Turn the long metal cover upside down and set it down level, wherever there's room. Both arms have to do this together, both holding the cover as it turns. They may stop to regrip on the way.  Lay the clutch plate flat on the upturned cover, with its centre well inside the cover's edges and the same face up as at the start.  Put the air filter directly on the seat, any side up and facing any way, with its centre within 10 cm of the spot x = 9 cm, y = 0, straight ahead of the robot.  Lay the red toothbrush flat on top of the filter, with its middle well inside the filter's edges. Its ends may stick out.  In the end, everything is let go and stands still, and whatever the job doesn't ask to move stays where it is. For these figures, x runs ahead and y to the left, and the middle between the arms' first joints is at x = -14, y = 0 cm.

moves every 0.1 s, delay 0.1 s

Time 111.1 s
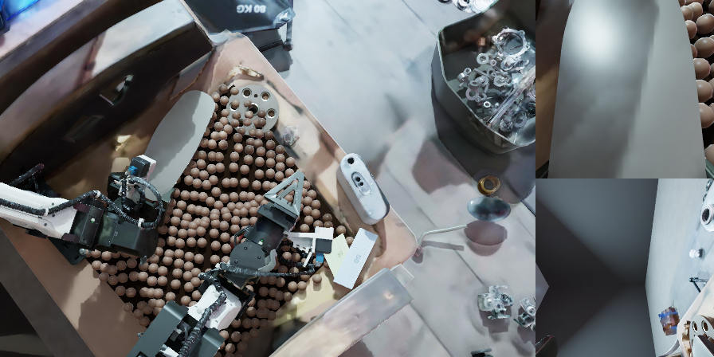C578 R519740302551501586498600499087 L445776309537565567589495455085

R476514534484484504482 L485500505502499506509
R471509540483481504488 L485500505503499507500
R469507540483480504483 L480494494504499507500
R468509538482481505488 L475486484504499507500
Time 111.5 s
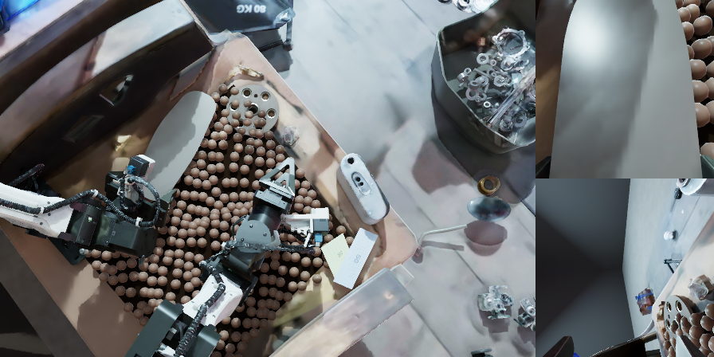C578 R514747311539519590494598482065 L445775309538565566589494455093

R470510533483483505482 L477470486503498507500
R473511528484484504488 L477459501504495507500
R475514524484486504494 L476453512505493508500
R482514517488489504500 L475468513507495511500
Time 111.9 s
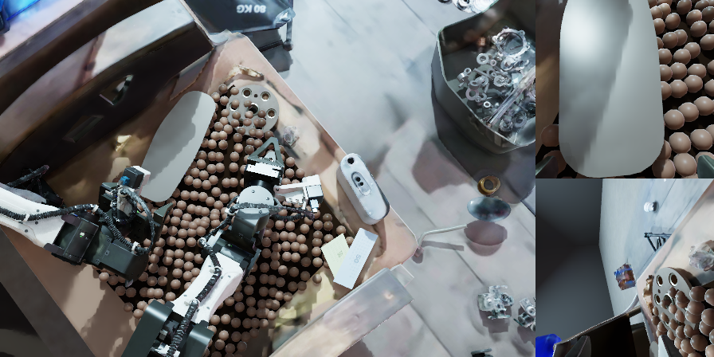C578 R506749322522535591495594465045 L445764300541567562588489454093

R481515516489490504494 L475475515506497515500
R482516516489490503494 L476476517505499517500
R480515521489488503491 L481469516502500517500
R479513523489487502494 L484465515501501517500
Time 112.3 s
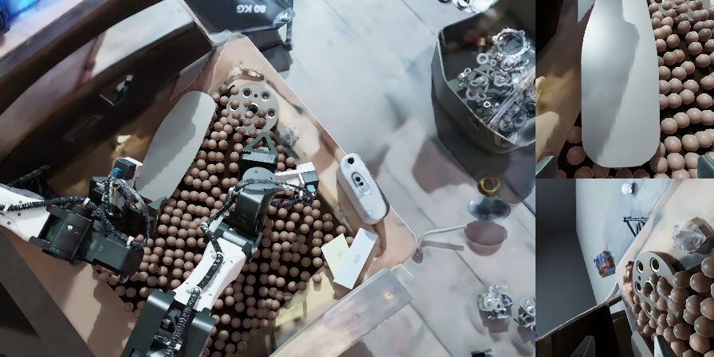C578 R501755326512547587495588453037 L443755302536570562590491457093

R482521518491489502495 L483467514500503519500
R484531512493491502500 L482470514500504520500
R486539508494493502500 L481470514499505520500
R487539509496494501500 L481470513498506519500
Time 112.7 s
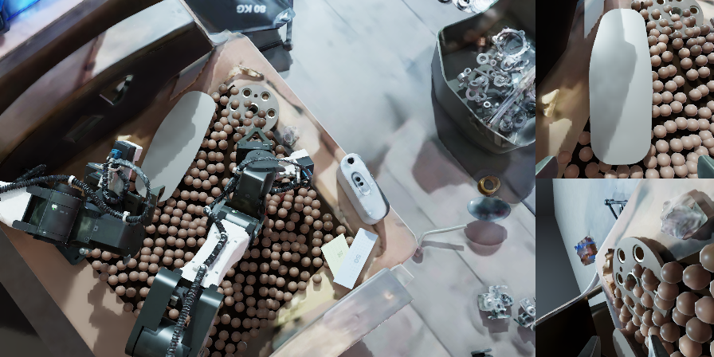C578 R498764329505555583497584445032 L444744305532574558590494457093

R492514509501496500500 L480468514497508518500
R497491510506498499500 L479466514496510518500
R501474509509501498500 L479464514495512517500
R501474509509501498500 L480477508496511515500
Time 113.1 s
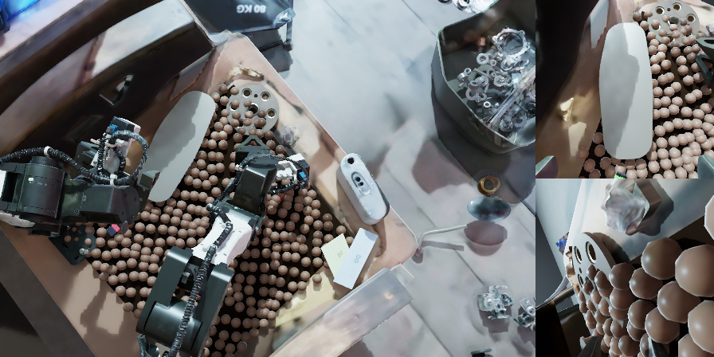C578 R497773329502560580496580440032 L444729310530580552589497454093

R501476508508501499500 L474481507496514514500
R501476508508501499500 L468482506495517514500
R501477507508501499500 L465475509495517511500
R500477507508501499500 L473481503496516509500
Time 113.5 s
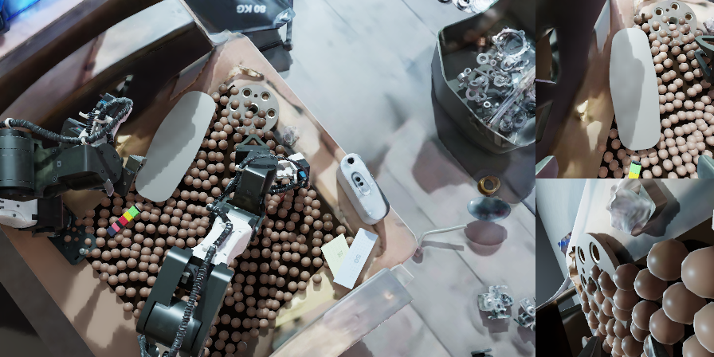C578 R497773329502559581497581441032 L438720315531583546584498446093

R500477507507500499500 L473492496497519509500
R500477507507500499500 L474499493498519508500
R500477508507500499500 L472499494499518506500
R499477508507500499500 L476497493500517504500
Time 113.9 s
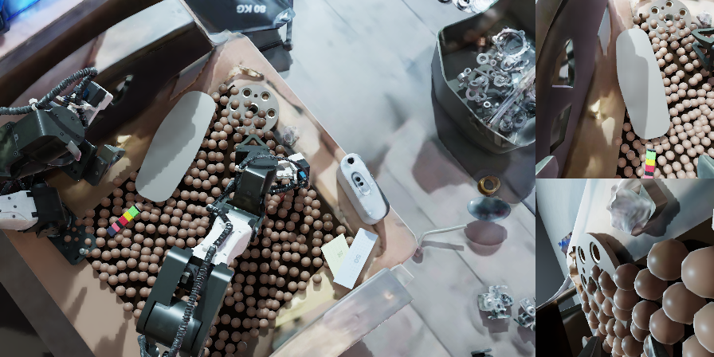C578 R497773329502559581497581441032 L432715316536584541577498436093

R499477508507500499500 L483500492499515504500
R500477508507500499500 L493502493499512504500
R500477508507500499500 L500503495499509504500
R500477508507500499500 L504502498500506503500
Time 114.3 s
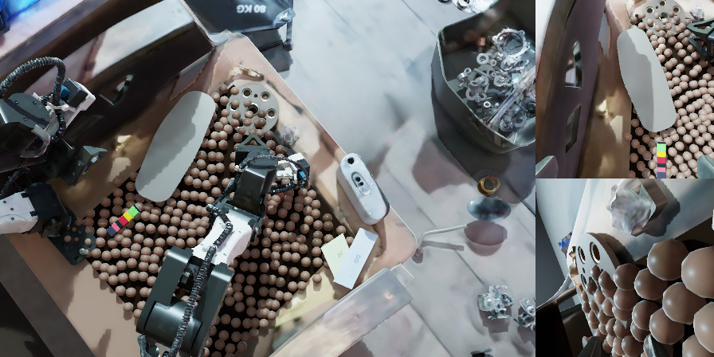C578 R497773329502559581497581441032 L428714315540583539571499429093

R499477508507500499500 L505501501500503502500
R499477508507500499500 L507500503501502501500
R500479507507501499500 L508499505
R500482507506501500500 L507499504
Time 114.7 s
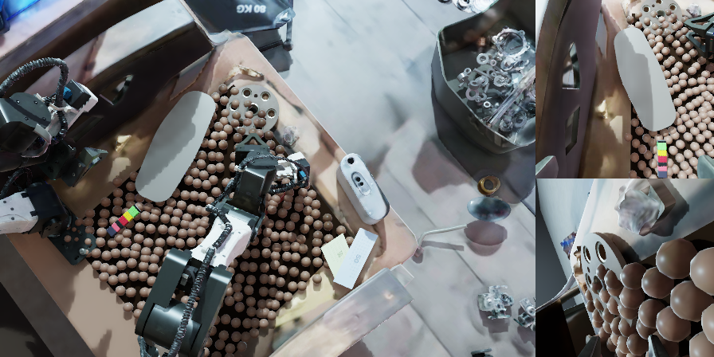C578 R497771330502558581497581442032 L429714316540583539570499429093

R500483506506501500500 L505499503
R500484506505501500500 L504499502
R500484506505500500500 L503499501
R500484506505500500500 L503499501
R500484506505501500500 L503499501
R500484506505500500500 L503500501
R500484506505500500500 L503499501
R500484506505500500500 L503499501
R499484506505500500500 L503500501
R499484506505500500500 L503499501
R500485505505501500500 L503499501
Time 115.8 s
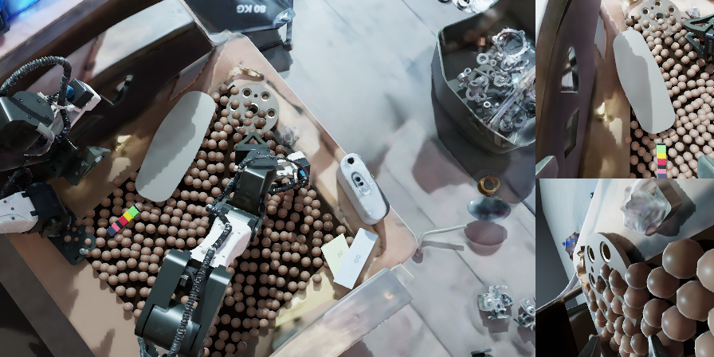C578 R497770330502557582497582443032 L430714316541583539570499429093

R500487505504501500500 L502500501
R500488505504500500500 L503500501
R500488505504500500500 L502500501
R500488505504500500500 L502500501
R500488505504500500500 L502500501
R500488505504500499500 L502500501
R500488505504501500500 L502500501
R500489504504501500500 L502500501
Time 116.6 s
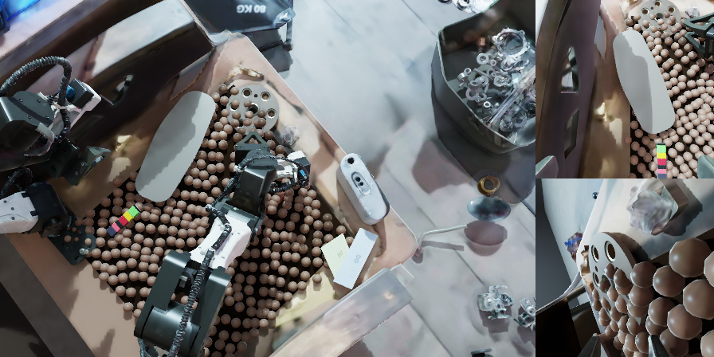C578 R497769330502556583497583444032 L430714316541582539570500428093

R500491504503500500500 L502500501
R500492503 L502500501
R500492503 L502499501
R500492503 L502499501
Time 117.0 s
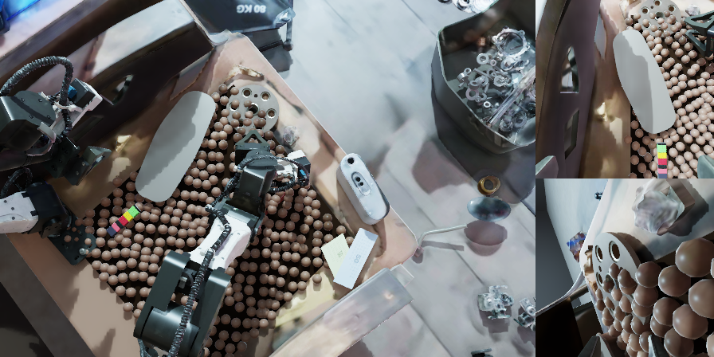C578 R497769331502556583497583444032 L430714316540583539569500428093

R500492503
R500492503
R500493503
R500493503
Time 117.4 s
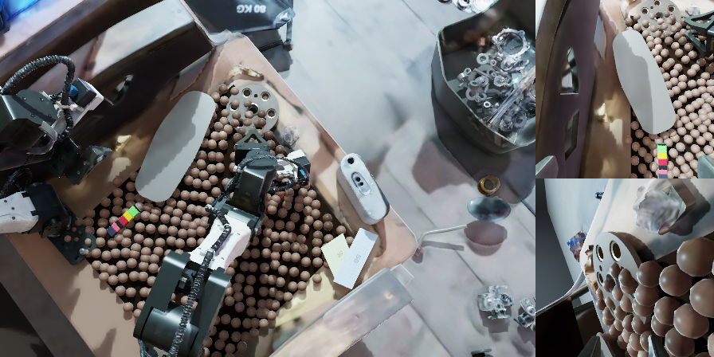C578 R497768331502555583497583445032 L430714316540583539569500428093

R500495503
R500496503
R500496503
R500496503
R500496503
R500496503
R500496503
R500496502
R500496503
R500496502
R500497502
R498512503
R497527503500500500500
R496530502
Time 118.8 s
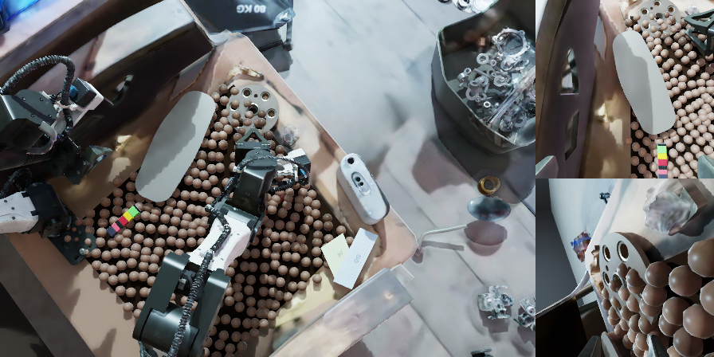C578 R497766332503551586498586449032 L430714316540583539569500428093

R493549497495501501500
R492558494493501502500
R494553493493501501500
R498541501493502501500
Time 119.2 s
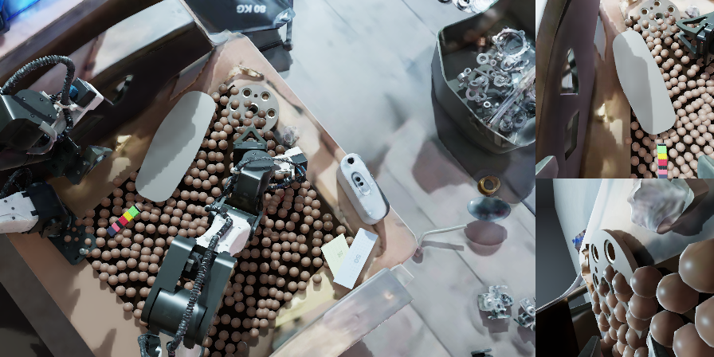C578 R495776333501553585498585447032 L430714316540583539569500428093

R502526510495503500500
R502526517493503500500
R503527520492503500500
R503527511491503501468
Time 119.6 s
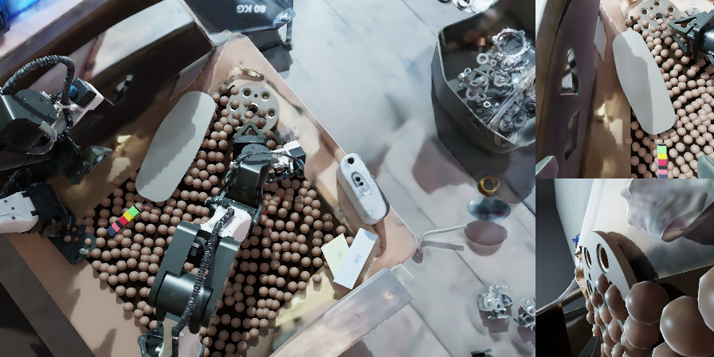C578 R495776340501551586499586449032 L430714316540583539569500428093

R503527501491503501468
R502526495492503501489
R501532490490503501490
R501532490490503501490
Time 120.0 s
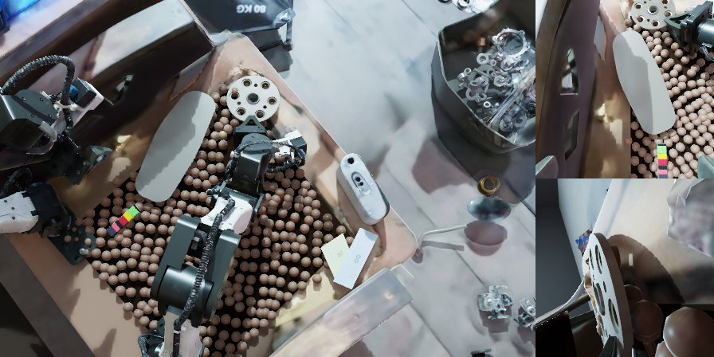C578 R496775343501549587499587451011 L430714316540583539569500428093

R501533490490503501490
R501510489497503501490
R501488489504502501490
R501467489511502501490
R502448491517502500491
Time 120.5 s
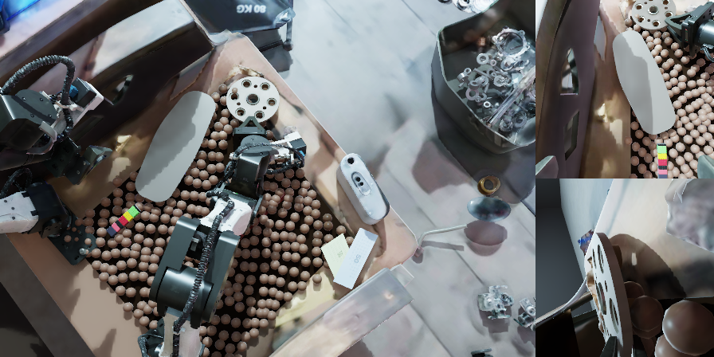C578 R495772342502546589498589454008 L430714316540583539569500428093

R498437493521499500493
R497433494523498500495
R486439492520492499495
R476445489518488498495
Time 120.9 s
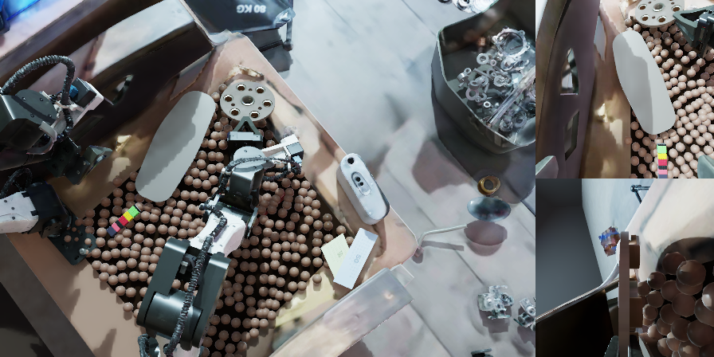C578 R493761339500537593496593463006 L430714316540583539569500428093

R470456487514485498495
R464469483510483498495
R461477481508481497495
R458480479507480497495
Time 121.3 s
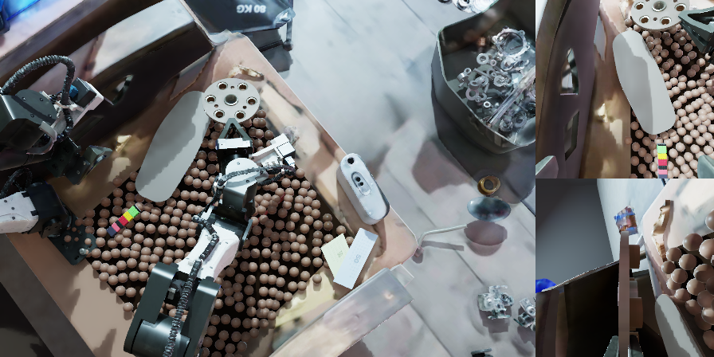C578 R484751333487529595498596471006 L430714316540583539569500428093

R456482477507479496495
R456485474506479497495
R458488472505480497495
R460500472504480497495
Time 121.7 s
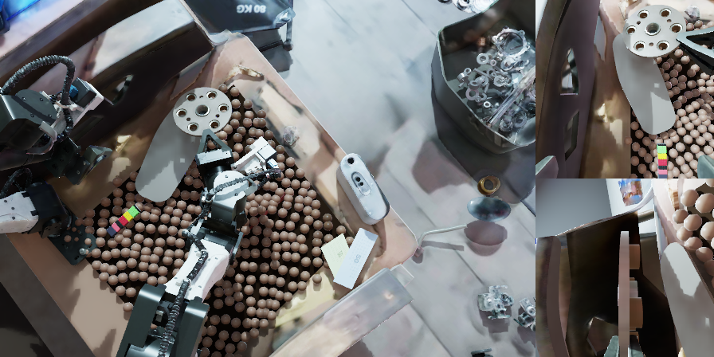C578 R472747326470526592503597474006 L430714316540583539569500428093

R462511473504481498495
R471513480503485498495
R480520488505489497495
R488522498507492496495
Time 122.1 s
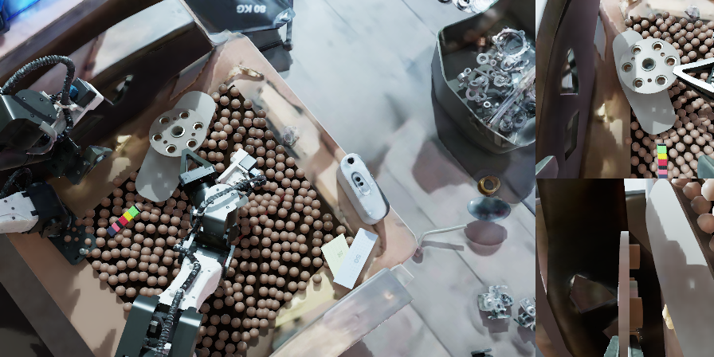C578 R463752319458527586505596472006 L430714316540583539569500428093

R492524500507494496495
R493525499505495496495
R493517499507495496495
R493513501508495496495
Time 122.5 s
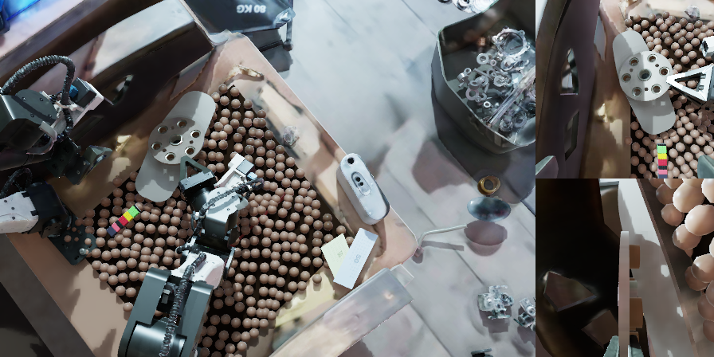C578 R461762318455529585506595471006 L430714316540583539569500428093

R493513500507496496495
R493515498505496497495
R494516496503497497495
R498509496502499498495
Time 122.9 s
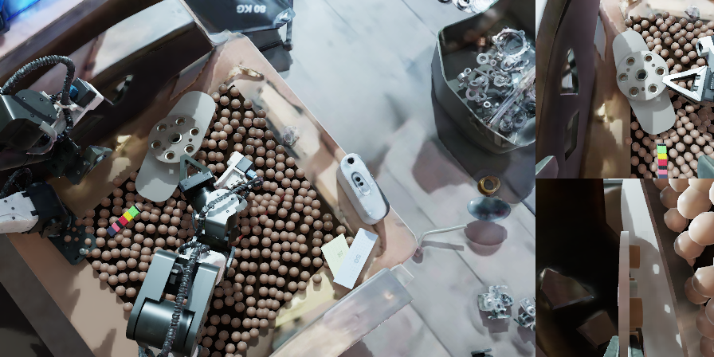C578 R461763320454524586508597478006 L430714316540583539569500428093

R501502496501500499495
R501502496
R501502496
R500502496
R500502496
R499502496
R499502496
R499502496
R499502496
R499502496
R499502496
R499502496
R499502496
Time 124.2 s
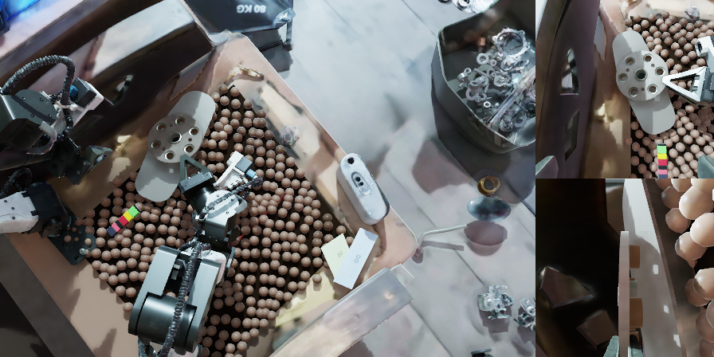C578 R461763320454523586509597478006 L430714316540583539569500428093

R499502497
R499502498
R500502499
R500502499
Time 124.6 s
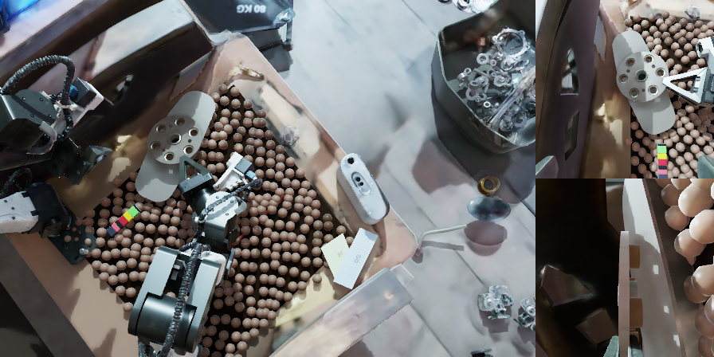C578 R461763319454523586509597478006 L430714316540583539569500428093

R500502499
R500502499
R500502499
R500502499
R500502499
R500502499
R500502499
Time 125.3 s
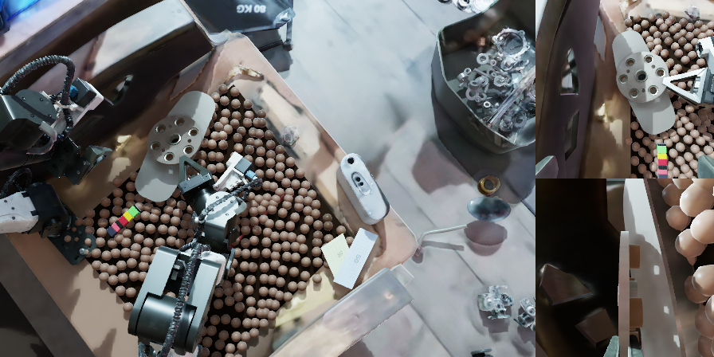C578 R460763319454523586510597479006 L430714316540583539569500428093

R500502499
R500502499
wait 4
R501514498498501500514
R502526495496500499500
R503530494495500498509
R504527495496501498500
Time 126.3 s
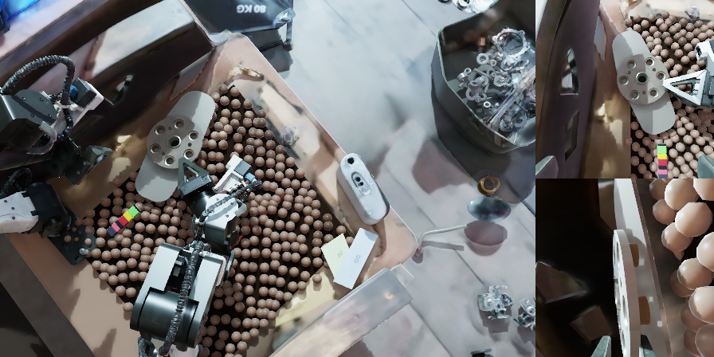C578 R460769317453526584510596476018 L430714316540583539569500428093

R508514488495501496505
R513513478491501495506
R514497475484502494506
R511482476479502493500
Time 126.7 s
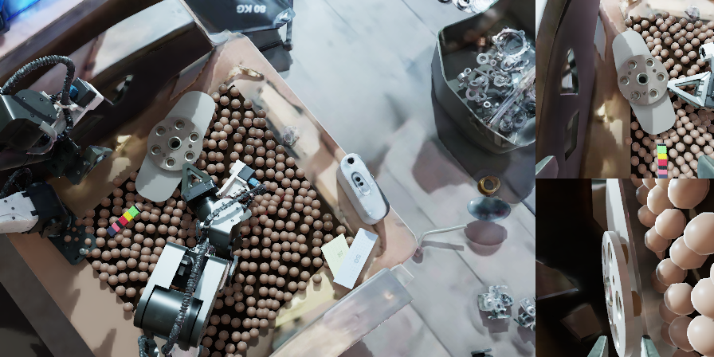C578 R464768314456530585515595475024 L430714316540583539569500428093

R509464482479498490500
R515463487477497488500
R526487486476495485507
R532507481477492483507
